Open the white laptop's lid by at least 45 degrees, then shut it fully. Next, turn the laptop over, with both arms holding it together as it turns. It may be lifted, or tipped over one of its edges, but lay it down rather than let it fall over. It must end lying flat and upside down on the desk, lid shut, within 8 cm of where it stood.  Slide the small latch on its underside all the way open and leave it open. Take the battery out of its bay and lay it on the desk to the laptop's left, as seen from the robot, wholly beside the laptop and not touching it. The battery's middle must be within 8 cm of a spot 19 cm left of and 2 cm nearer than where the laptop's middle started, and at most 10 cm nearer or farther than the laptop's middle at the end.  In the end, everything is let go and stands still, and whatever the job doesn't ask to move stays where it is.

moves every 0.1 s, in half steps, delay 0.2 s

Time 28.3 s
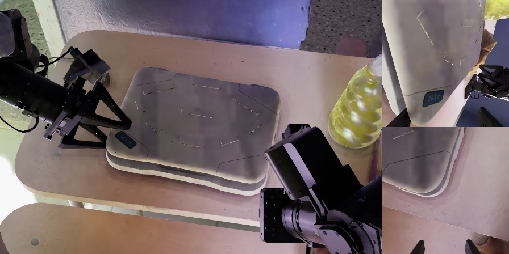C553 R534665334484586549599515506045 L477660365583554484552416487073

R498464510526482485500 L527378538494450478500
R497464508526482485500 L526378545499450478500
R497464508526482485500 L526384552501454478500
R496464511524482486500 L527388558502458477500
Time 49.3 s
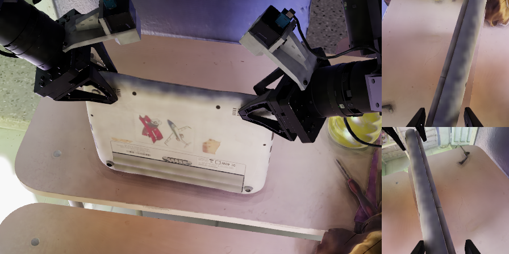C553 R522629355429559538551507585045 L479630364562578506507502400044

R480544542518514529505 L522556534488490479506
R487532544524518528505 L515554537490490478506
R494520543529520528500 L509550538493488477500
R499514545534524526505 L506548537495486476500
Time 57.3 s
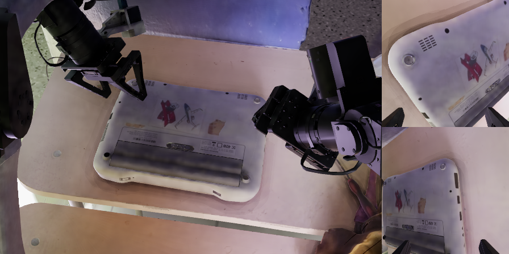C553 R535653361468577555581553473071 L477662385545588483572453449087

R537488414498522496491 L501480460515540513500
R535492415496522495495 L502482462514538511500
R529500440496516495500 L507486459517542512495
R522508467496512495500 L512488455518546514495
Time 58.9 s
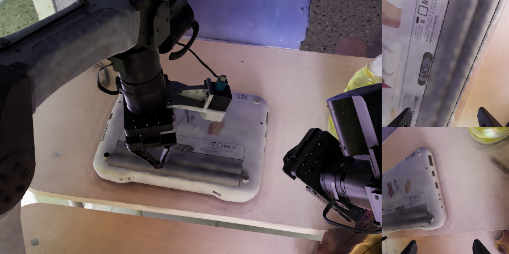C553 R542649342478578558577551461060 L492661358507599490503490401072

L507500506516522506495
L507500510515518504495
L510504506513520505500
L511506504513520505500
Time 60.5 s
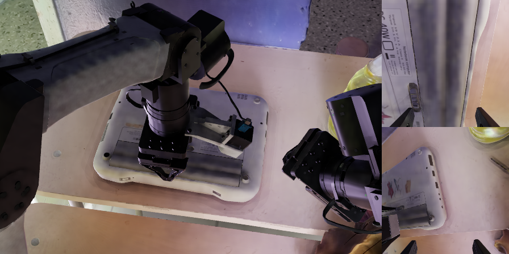C553 R542649342478578558577551461060 L496665357500600501480501402067

hold
hold
L501516497498500501500
L500530496495500504500
L499538494494500505500
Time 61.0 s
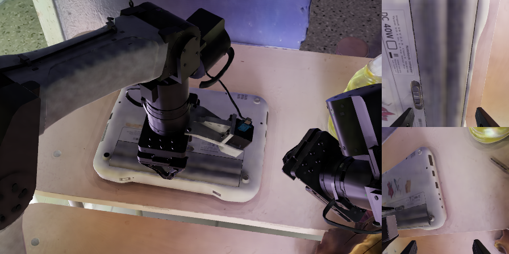C553 R542649342478578558577551461060 L496665358500600502480502402067

L500542496494500505500
L498544496492500506500
L496546497489500510500
L498548496489498510500
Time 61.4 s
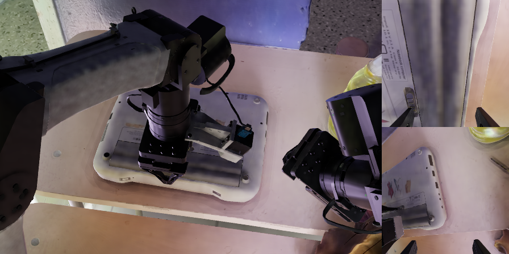C553 R542649342478578558577551461060 L496668357499600501479501402067

L497552495487498510500
L503552492487498510500
L509552491486498509500
L513550490486498509500
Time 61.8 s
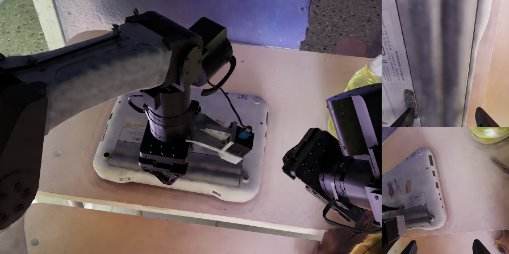C553 R542649342478578558577551461060 L496668357498600502478501402067

L516550488486498507500
L514548487486496507500
L515542489489496505500
L519536489490496502500
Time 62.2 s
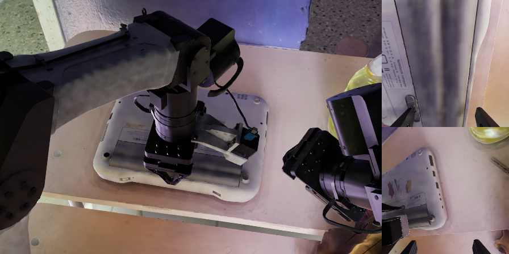C553 R542648342478578558577551461060 L498668357497600502477501403067

L518536487490496502500
L516538488487496501500
L513536490487496501500
L513536490487498500500
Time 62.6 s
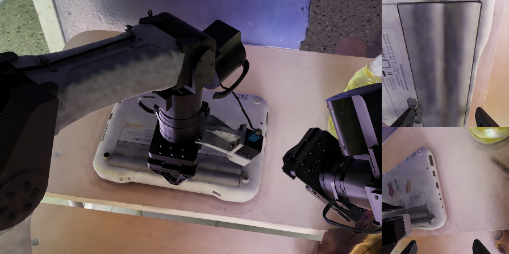C553 R542648342478578558577551461060 L499668357496600503478502403067

L511536490487498501500
L510536489487498501500
L510536489487498501500
L510536489487498501500
L509526491490496498494
L507514492493496494494
L505516491492496497486
L499518489490498498489
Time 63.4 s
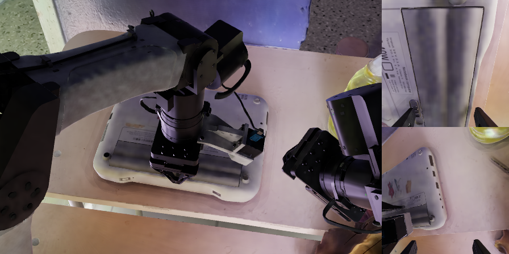C553 R542648342478578558577551461060 L500668357497600504478503403063

L497520488488498499484
L494524487487498501489
L497524488489498501474
L498522492491498500479
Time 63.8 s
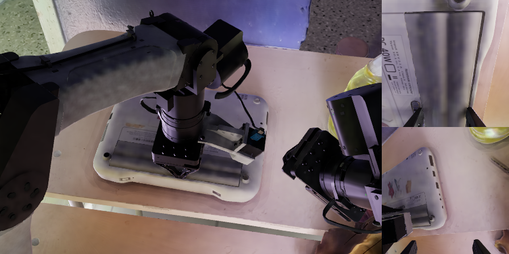C553 R542648342478578558577551461060 L500668357498600503478502402041

L498520496494498501485
L498520496494498501485
L499522498494498501485
L499520498494498501490
L499518498494498501490
L499506498496498497490
L502494499500498496490
L503486501
L503478501
L504462503
L504446503
L504432505
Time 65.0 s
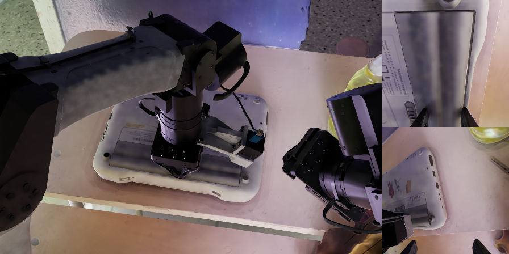C553 R542648342477578558577551461060 L500668356498600502478501403036

L503426505
L502442504
L499458503
L496474497
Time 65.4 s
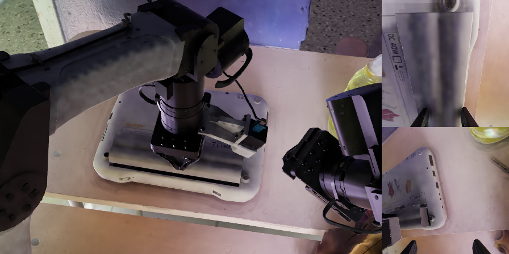C553 R542648342477578558577551461060 L501661357498600502478502402036

L495478498
L498478501
L499476503
L501478502
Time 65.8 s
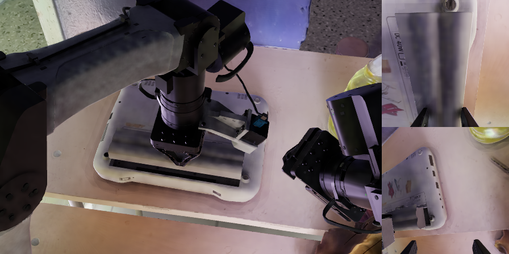C553 R542648342477578558577551461060 L500660356498600502478501402036

L501484502
L502490499
L500492500
L500494500
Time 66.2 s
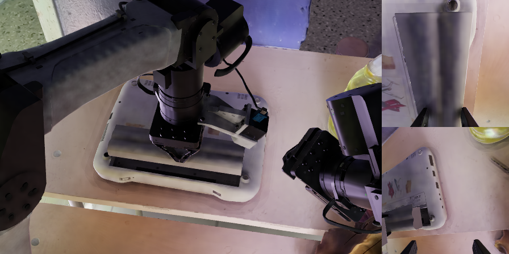C553 R542648342477578558577551461060 L500658357499600502479501402036

hold
hold
hold
hold
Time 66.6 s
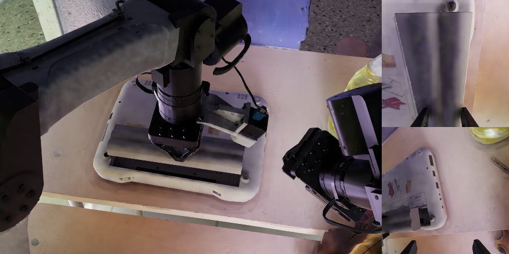C553 R542648342477578558577551461060 L500657357500600502479502402036

hold
L475502516500486500490
L448502531500472500490
L443502534501470502490
L435504535502462504490
L433508531500460504490
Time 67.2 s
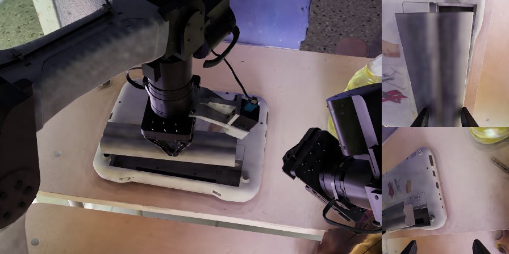C553 R542648342477578558577551461060 L496656360501600502486502401036

L444510522500466504490
L435512526500460504490
L430512529501456506490
L448512522501466506490
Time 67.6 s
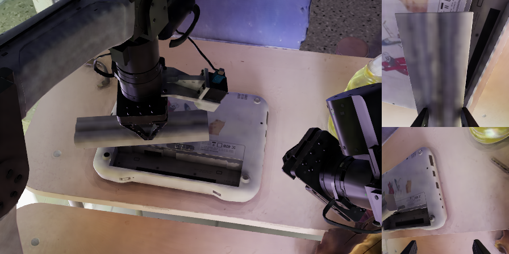C553 R542648342477578558577551461060 L485656366501600503506503400036

L444512526501462506490
L442512527501458506490
L436512532501450506490
L428510540501444506490
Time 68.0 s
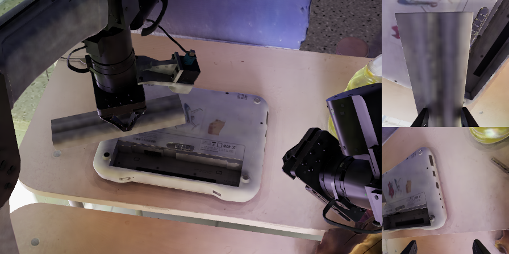C553 R542648342477578558577551461060 L477656370500600503524503403036

L435510540501444506490
L443514538499444507490
L448522531497444508490
L453526527494442507490
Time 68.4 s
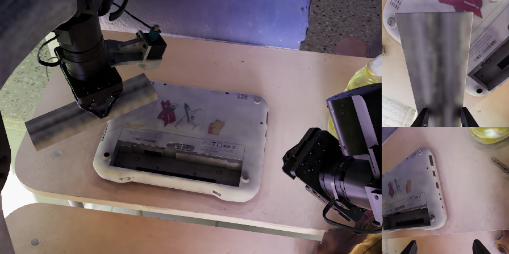C553 R542648342477578558577551461060 L466654376499600506550506414036

L457526522494442507490
L464526521496440506490
L473532517497440508490
L481540511495440509490
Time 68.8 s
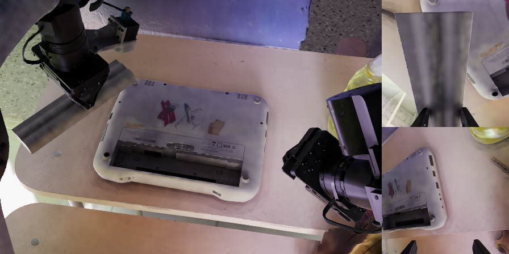C553 R542648342477578558577551461060 L461654379498600505569505428036

L486560509497438508490
L491576509497440508490
L492572506497454508490
L492570506497456508490
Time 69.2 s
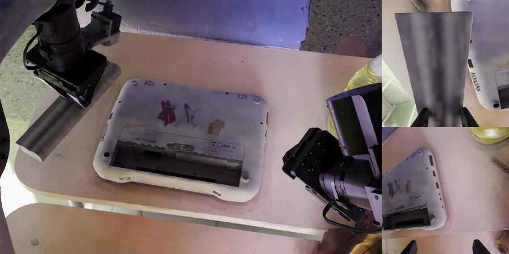C553 R542648342477578558577551461060 L459657380496600504586505448036

L493566508499458507490
L493564508497458508490
L494562505495470509490
L493558503495480509490
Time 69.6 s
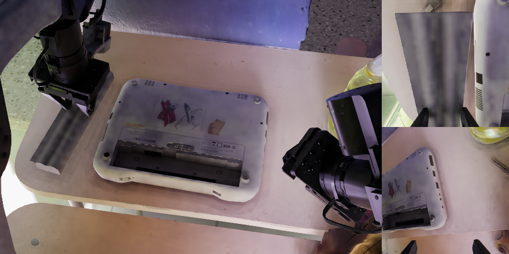C553 R542648342477578558577551461060 L459664380496600503595505469036

L491556500495488509490
L490552498495492509490
L493548499495494509490
L493548499494496510490
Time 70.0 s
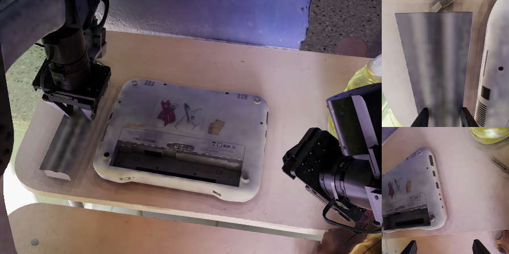C553 R542648342477578558577551461060 L459667380496600503597505475036

L492548497491496509490
L491546495489496510490
L490542494491498509490
L490536494493498508490
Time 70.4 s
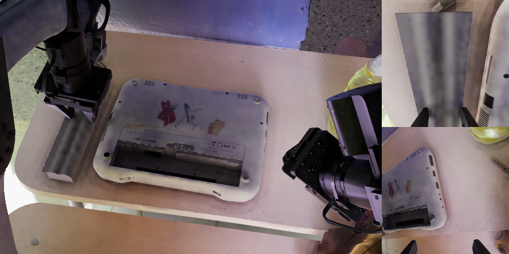C553 R542648342477578558577551461060 L459669381495600502597505476036

L491532495494498510490
L492532493494498510490
L492532493493498508490
L492528493493498508490
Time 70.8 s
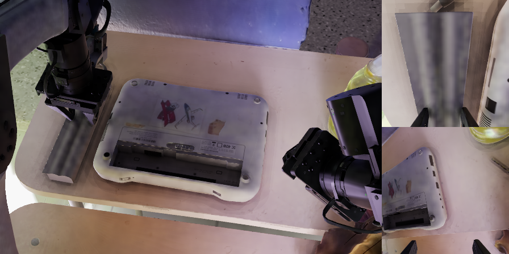C553 R542648342477578558577551461060 L459671381495600502597505476036

L494520496495498504490
L496516495495498504490
L496516495
L496516497
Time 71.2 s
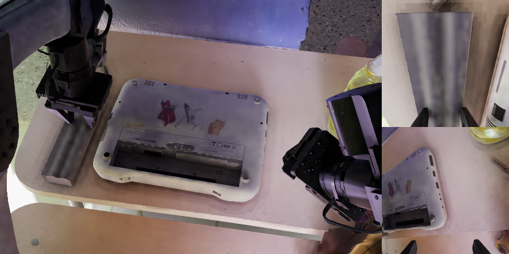C553 R542648342477578558577551461060 L458672381493600500597507477036

L496516497
L496516497
L499510498498500501514
L500504500500500500507
L500500500500500500519
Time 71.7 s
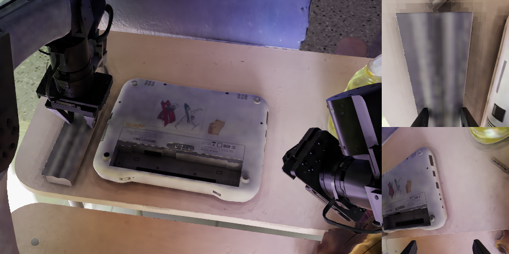C553 R542648342477578558577551461060 L458672381493600500597507477037

L502496499499500498511
L504482498499500498512
L504468498
L504434494
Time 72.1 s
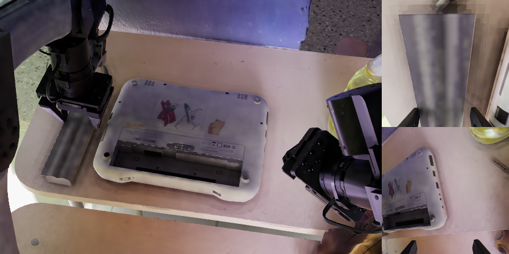C553 R542648342477578558577551461060 L458672381492600501597508477058

L503404492
L496378482
L490366469
L492394464
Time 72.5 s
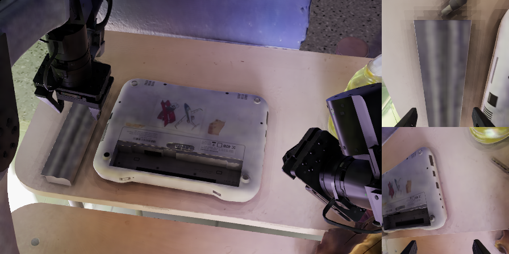C553 R542648342477578558577551461060 L458664382491600501597509477060

L493426466
L494458469
L496470478
L499470487
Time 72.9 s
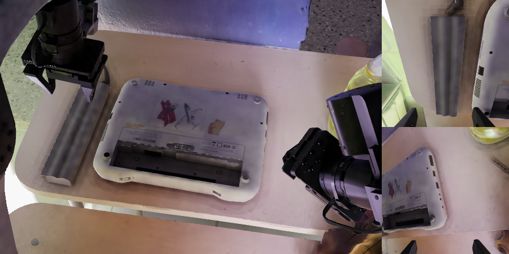C553 R542648342477578558577551461060 L457654380491600500597509478060

L499470489
L501472493505502496500
L503476496505502496500
L504486500
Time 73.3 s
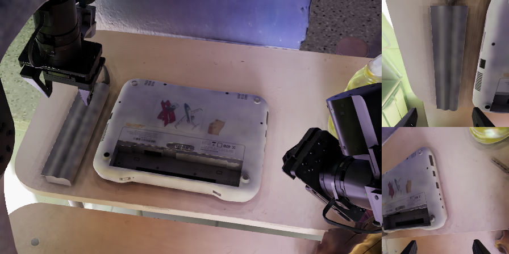C553 R542648342477578558577551461060 L456653378491600498597509478060

L503498501
L503504501
L503506501
L503506501
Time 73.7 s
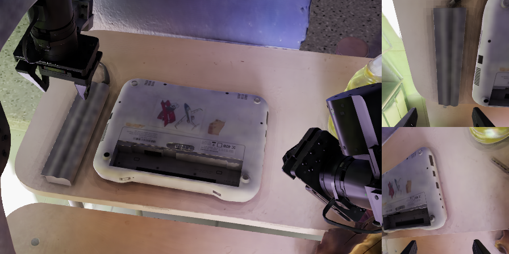C553 R542648342477578558577551461060 L456650378491600501597509477060

L503506501
L501504502
L501504502
L501504502
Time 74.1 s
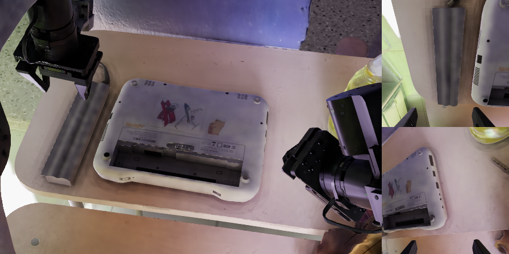C553 R542648342477578558577551461060 L456650378492600501597508477060

L500504500
L500504500
L501504502
L500504500
L500504500
L500504500
L500504500
L501504502
L501504502
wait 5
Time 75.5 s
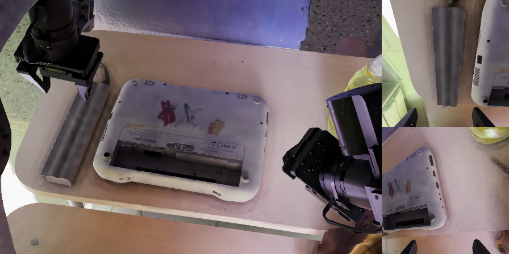C553 R542648342477578558577551461060 L456650378492600500597508477060

hold
hold
hold
hold
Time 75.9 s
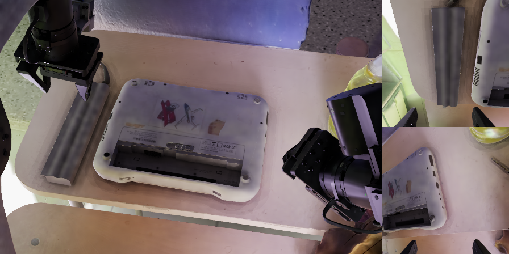C553 R542648342477578558577551461060 L456650378492600500597508477060

done
